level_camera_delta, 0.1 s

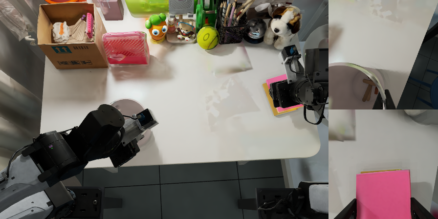R 296 807 307, -8 91 42, 97 -1 23, 70. L -99 729 159, 51 81 31, 47 4 -88, 4. Camera 851, -5 95 30, 100 5 0

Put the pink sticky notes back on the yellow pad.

R495517503502497502495 L505503501499501497496
